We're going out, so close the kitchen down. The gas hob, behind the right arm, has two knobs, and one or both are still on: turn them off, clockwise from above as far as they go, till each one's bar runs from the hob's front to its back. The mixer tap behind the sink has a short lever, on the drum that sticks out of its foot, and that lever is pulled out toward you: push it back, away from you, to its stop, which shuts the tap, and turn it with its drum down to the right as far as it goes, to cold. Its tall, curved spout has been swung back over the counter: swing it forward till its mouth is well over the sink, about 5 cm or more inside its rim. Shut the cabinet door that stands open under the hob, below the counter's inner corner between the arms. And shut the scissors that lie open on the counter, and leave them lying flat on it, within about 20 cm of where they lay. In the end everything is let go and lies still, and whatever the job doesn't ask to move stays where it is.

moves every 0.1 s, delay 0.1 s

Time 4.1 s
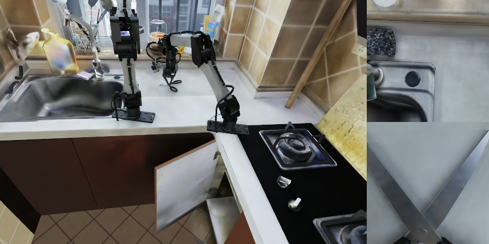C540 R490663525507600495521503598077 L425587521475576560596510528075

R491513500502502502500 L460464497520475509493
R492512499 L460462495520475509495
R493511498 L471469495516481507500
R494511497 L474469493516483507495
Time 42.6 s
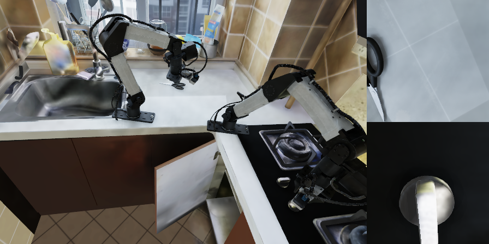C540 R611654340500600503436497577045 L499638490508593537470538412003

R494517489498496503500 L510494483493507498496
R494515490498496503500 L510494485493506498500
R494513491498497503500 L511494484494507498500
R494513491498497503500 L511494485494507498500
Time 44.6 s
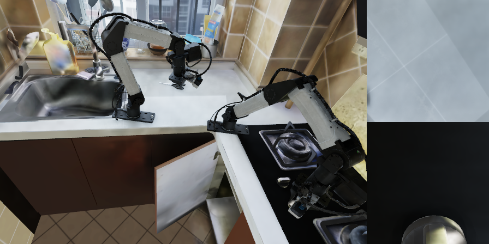C540 R609661337496600501433497574045 L505637481513596526458529414000

hold
hold
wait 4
R501498500500500500478 L507502488499507500500
R501498500500500500478 L514504474497514500500
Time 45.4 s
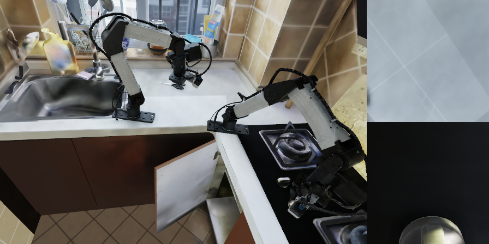C540 R609661337496600502433496574040 L505637480513596526457529414000

R500499500500500500488 L513504475497513500500
R500498500500500500484 L513505471496515501500
R500498500500500500484 L513506468495516501500
R501499500500500500492 L511505472496514500500
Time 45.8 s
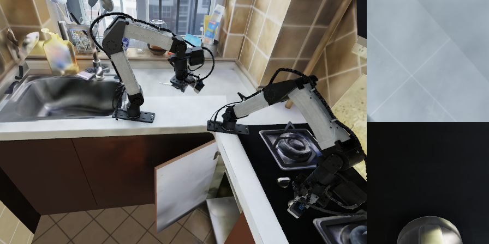C540 R609661338495600502433495574014 L510639472515596521444526422000

R502498498 L510505469495515500500
R502499498 L510505466495517500500
R501498498 L508505470496514500500
R501498498498520498490 L507506467495516501500
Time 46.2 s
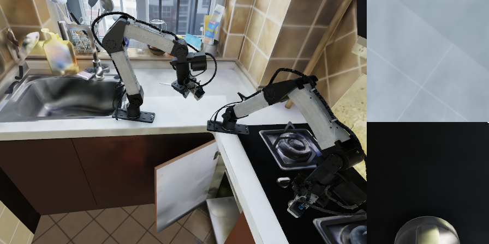C540 R608661338495600502433495574013 L513640461517597515430522432000

R501499498497540498490 L505506465495516501500
R502499498497540498490 L504505470495514501500
R502499499496548498490 L503505466495515501500
R501499499496556498490 L502505464494517501500
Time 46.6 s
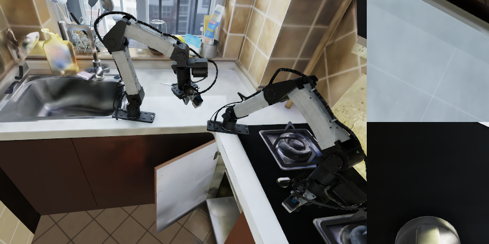C540 R608661337496600501455497589013 L515642451516598509419518444000

R501499499497548498490 L502505468495514500500
R500499500498533499504 L499505465494516501500
R500498501499519499500 L497505463495517501500
R500499501500514499500 L498505468495514501500
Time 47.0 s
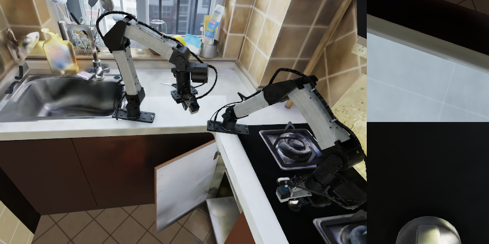C540 R608661337497600499487500599012 L514643440515599503410515458000

R500499501500514499526 L495506466495515501500
R501499501500514499526 L493506465494516502500
R501498501500511500517 L494505470495514501500
R501494501500506500509 L491506466494516502500
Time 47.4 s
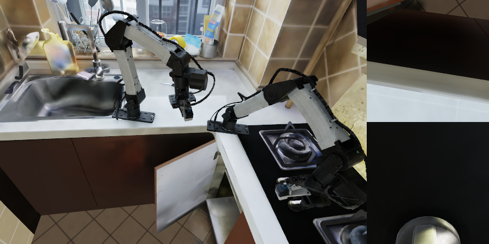C540 R608661337497600499496501600037 L512644429512599497404511475000

R501490501500502500508 L489506465494517502500
R499491503 L490506469495514502500
R498479510502495501500 L488506471495514502500
R498467517503491501500 L487506473495513502500
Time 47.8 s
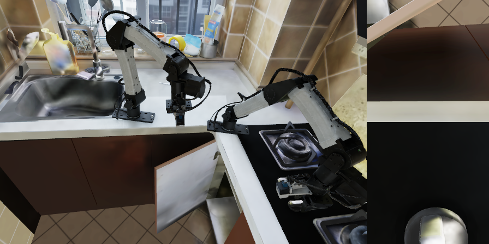C540 R608659336498600497502503600045 L509646419508599492401508491000

R499455521502488501500 L485506470495515503500
R500445524502485501500 L482507470495515504500
R501444525502483500500 L481507473496514504500
R500451524502483501500 L483506475496513503500
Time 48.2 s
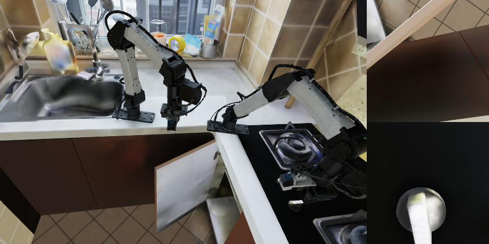C540 R608649339497600498498502600045 L504647410504599489400505507000

R498462524503485502500 L486505479496511503500
R497475520504487502500 L487505482496509503500
R497484515503489502500 L488505485496508503500
R497489512502491501500 L488504485496508502500
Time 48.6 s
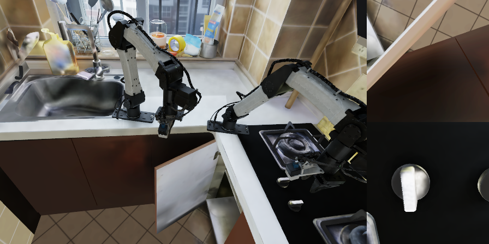C540 R609640342497600498491502600045 L500648404501599487402503518000

R498490509501492500500 L489504487496507502500
R499490508501493500500 L490505489497506502500
R499490508501493500500 L491505491497505502500
R499491508501494500500 L491505491498505503500
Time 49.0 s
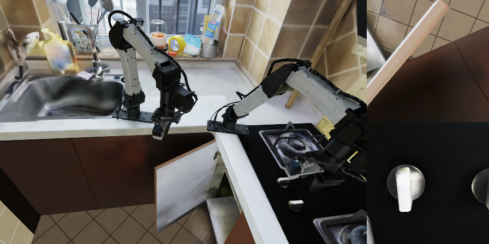C540 R609639343497600499488500599045 L497648400499599485403503525000

R500494505500495500500 L491506492498504503500
R501497503 L492505493498504503500
L495504494498502502500
R500503500 L496503496498501502500
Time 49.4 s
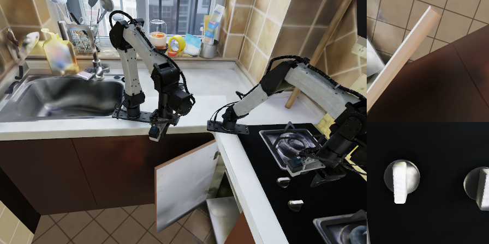C540 R609636345497600499483501599045 L495649398497599485404501530000

R500503500 L497503497
R500503500 L498503497
R500503500 L498503497
R500503500 L498503497
R500503500 L498503498
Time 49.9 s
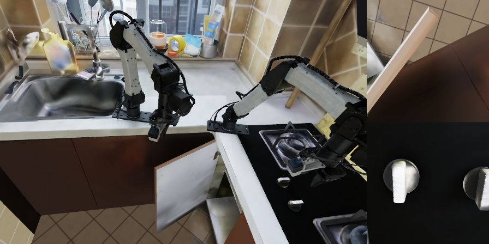C540 R609636345497600499482500598045 L494649398496599485405501530000

R500503500 L498503499
R500502500 L498503500
L498503502
L498503503
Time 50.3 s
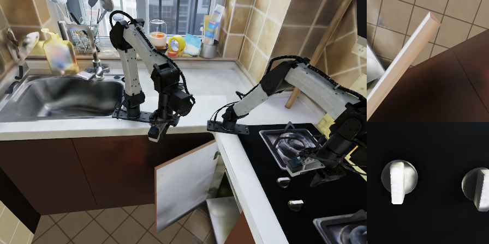C540 R609637345497600499482500598045 L494649396496598483405501530000

L498503503
L499502502
hold
hold
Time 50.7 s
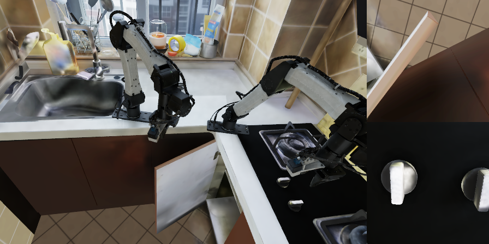C540 R609637345497600500482500598045 L494649397495598483405500530000

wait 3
L500515501502500497500
L499530501503500494500
L500536501505499492500
L505538499505498488500
L512537496504496485500
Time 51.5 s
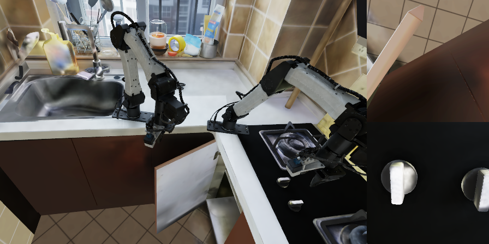C540 R609637345497600500482500598045 L490659399495599488406499533000

L513535496503496485500
L514536496503495485500
L516536495503495484500
L515533494503495484500
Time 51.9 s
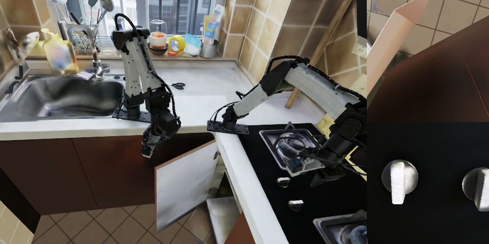C540 R609637345497600499482500598045 L489672399503600493406505534000

L516529494501495486500
L517525492499495488500
L516521493498495491500
L514518493498496492500
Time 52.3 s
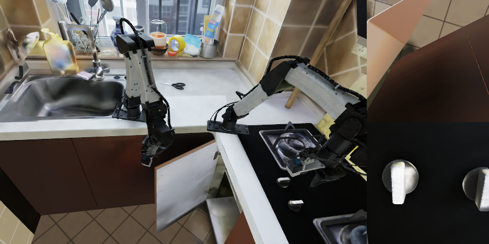C540 R609637345497600499482500598045 L490681400509600496406510533000

L512512494498497493500
L511509495498497493500
L510506496499498494500
L508505497500498495500
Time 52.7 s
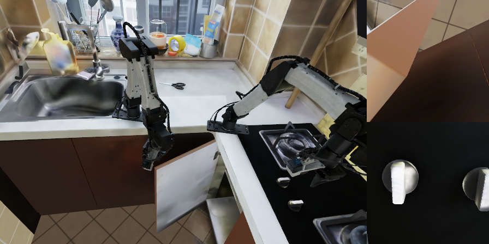C540 R609637345497600499483500598045 L491687399511599495406512532000

L518502486499502493500
L527501476498507491500
L536499465497511489500
L545496457494513484500
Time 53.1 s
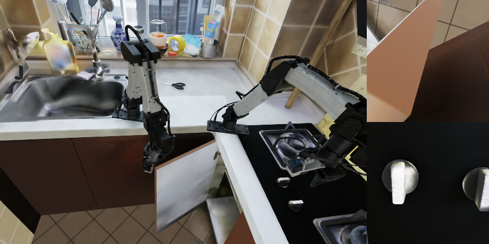C540 R609637345497600499483500598045 L492690396512599495407513535000

L549494457492514480500
L544493463492511481500
L547492464491508479500
L550492463490504477500
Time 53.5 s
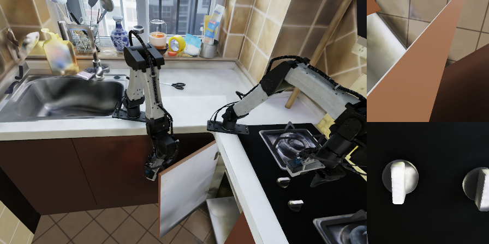C540 R609637345497600499483500598045 L500691386520597487415524546000

L548491467491502478500
L554489465489499476500
L559486464487498474500
L556486467488497475500
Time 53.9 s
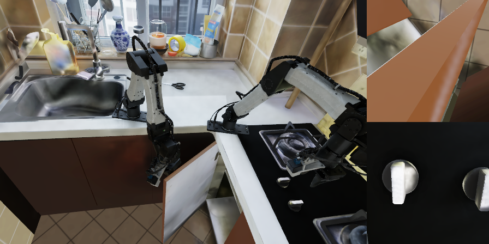C540 R609637345497600499483500598045 L508692380532593479421538549000

L561483467486496473500
L564481466485495471500
L559481470486495474500
L563478471485493472500
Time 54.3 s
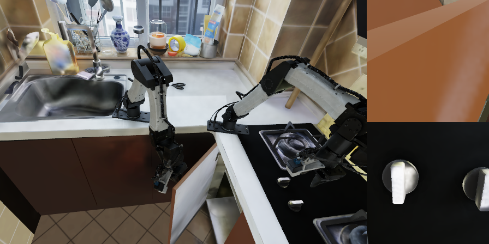C540 R609637345497600499483500598045 L516694375544586473427551546000

L566475471485492471500
L559475475486492474500
L562473478486489473500
L564472480486487472500
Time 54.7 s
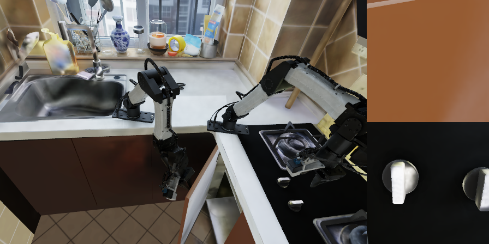C540 R609637345497600499483500598045 L529694369559573467437568538000

L556475483488488475500
L560473488487486474500
L562472491487485472500
L554474493489486476500
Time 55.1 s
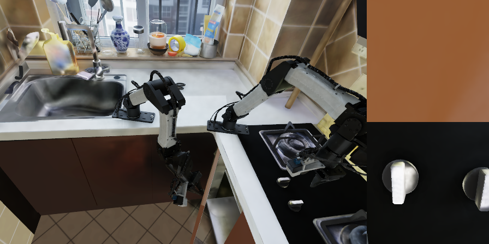C540 R609637345497600499483500598045 L540694365572560466447580529000

L557472497489485474500
L558470499489484473500
L558473501490484476500
L556473505491484478500
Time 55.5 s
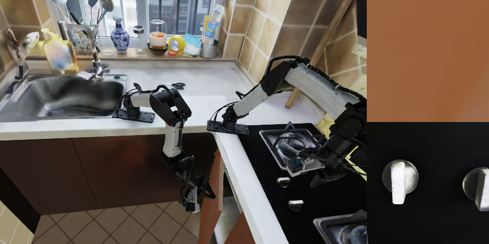C540 R609637345497600499483500598045 L552694363584546469459589520000

L542471507492487483500
L537473507492488485500
L533477507493489487500
L532481506494490488500
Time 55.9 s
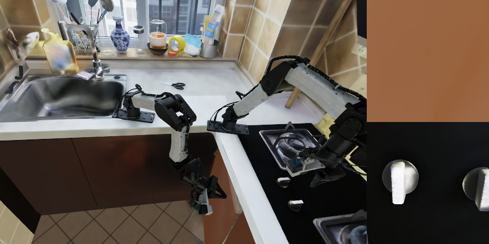C540 R609637345497600499483500598045 L562692364590535475467593514000

L525483507495491490500
L523483508495491490500
L522482507494491490500
L522482505494492490500
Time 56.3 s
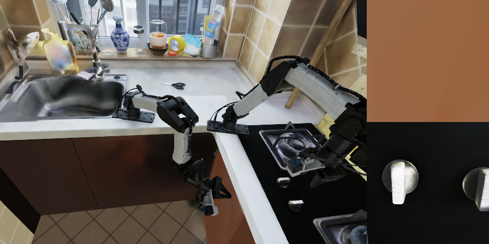C540 R609637345497600499483500598045 L566692364592532477470595513000

L523482506494492490500
L523481507494491490500
L523481507494491490500
L521481508494491491500
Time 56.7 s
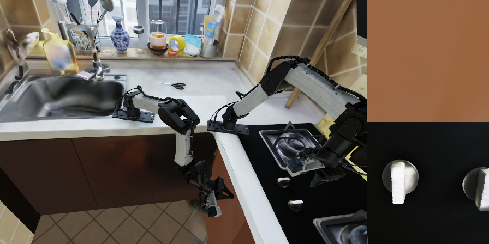C540 R609637345497600499483500598045 L570692364593530479472595512000

L517482507495492491500
L514482507495493492500
L512484506495493492500
L512484505495494492500
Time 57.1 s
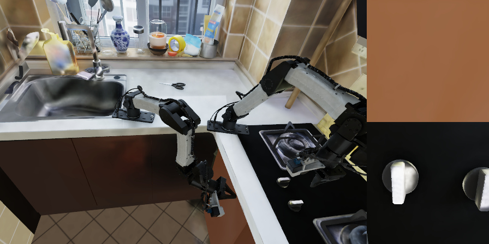C540 R609637345497600499483500598045 L571691365594529480473596511000

L512484505495494493500
L511484505495494493500
L508486504496496495500
L505490503497497496500
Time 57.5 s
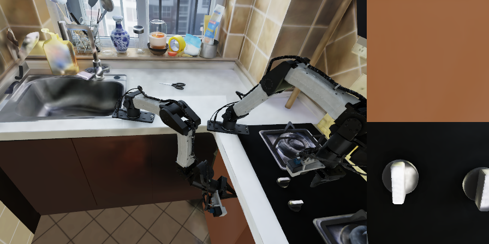C540 R609637345497600499483500598045 L573689366595525483476597508000

L504493502497498498500
L504493502498498498500
L503493501498498498500
L503494502498498498500
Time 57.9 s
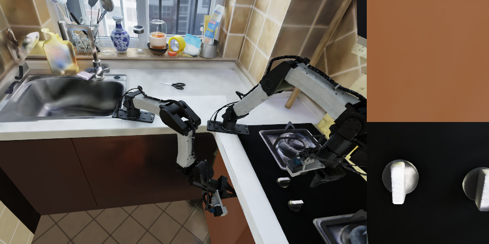C540 R609637345497600499483500598045 L573689366596524483477597507000

L503494501498498498500
L503494501
L503495501
L503495501
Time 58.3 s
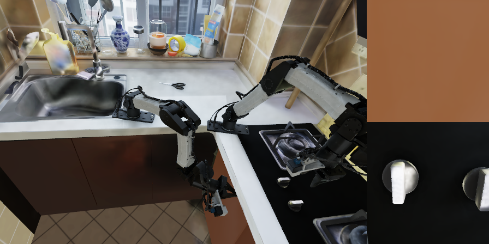C540 R609637345497600499483500598045 L573689366596523484478597507000

L503495501
L503495501
L503495501
L503495501
L503496501
L503496501
L503496501
L503495501
L489491502499500499514
L474486504499500499505
L465484505
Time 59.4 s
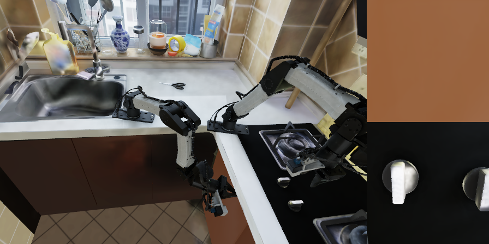C540 R609637345497600499483500598045 L573688366596522484478597506003

L452477501501502501511
L445470494501505502517
L439462488501507503540
L439459487501508503535
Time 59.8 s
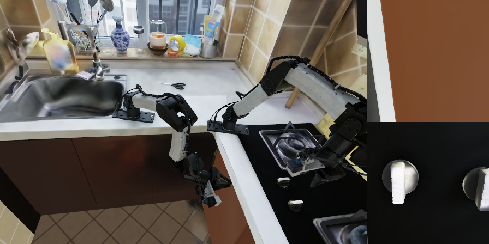C540 R609637345497600499483500598045 L562680374598518491482598503024

L456473490502507504519
L472490492503506505500
L482507494505506506500
L482515495507507507500
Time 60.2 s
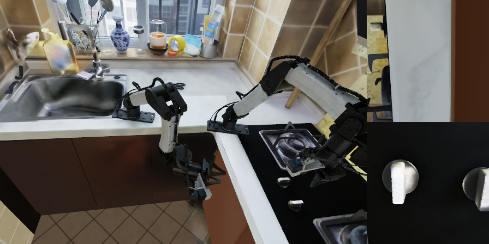C540 R609637345497600499483500598045 L553668372598514489485599498051

L482516494507507508500
L482516494507507508500
L486513494506507507500
L489510491505506505500
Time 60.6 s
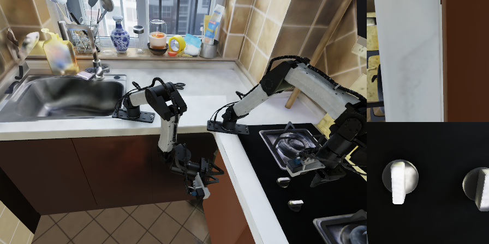C540 R609637345497600499483500598045 L551669373598517489483599500051

L493507492504505504500
L496506495503504503500
L498504498502502502500
L500502500
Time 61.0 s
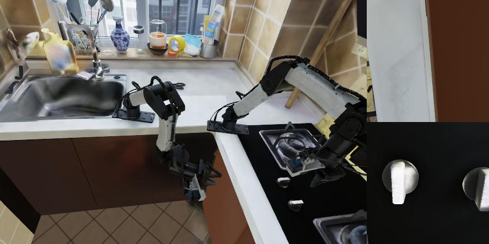C540 R609637345497600499483500598045 L549671371597521485480598504051

hold
hold
hold
hold
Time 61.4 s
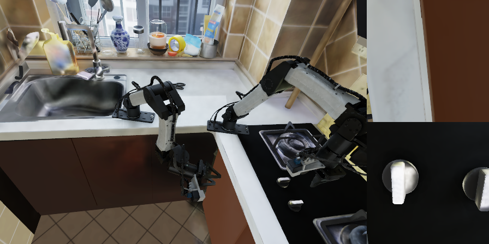C540 R609637345497600499483500598045 L549672371596522485479598505051

hold
hold
hold
hold
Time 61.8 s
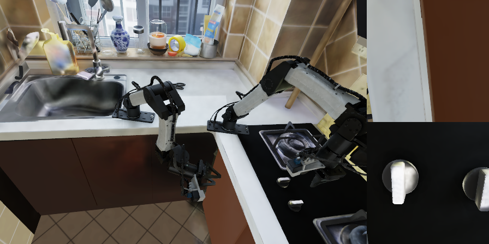C540 R609637345497600499483500598045 L549672371596522485479598505051

hold
hold
hold
hold
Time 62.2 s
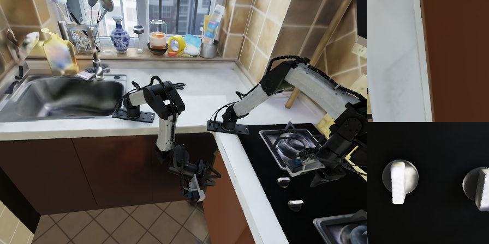C540 R609637345497600499483500598045 L549672371596522485479598505051

hold
hold
hold
hold
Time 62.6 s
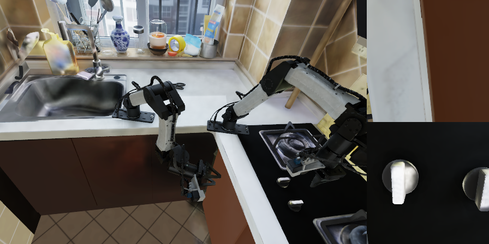C540 R609637345497600499483500598045 L549672371596522485479598505051

done
